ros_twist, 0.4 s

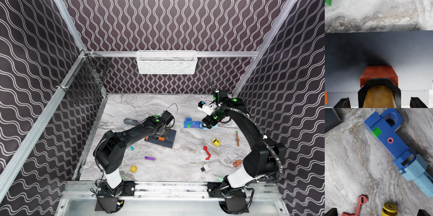R 336 -219 197, 22 21 -95, 69 -72 0, 77. L 309 56 99, 34 -9 -94, -26 -97 0, 62. Camera -104 45 890, 62 1 -79, 1 -100 0

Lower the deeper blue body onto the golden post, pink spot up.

right_twist: {linear: {x: 0.080, y: 0.006, z: -0.115}, angular: {x: -0.02, y: 0.11, z: 0.68}}
right_gripper: {position: 0.068}
left_twist: {linear: {x: 0.000, y: 0.000, z: 0.000}, angular: {x: 0.00, y: 0.00, z: 0.00}}
left_gripper: {position: 0.063}
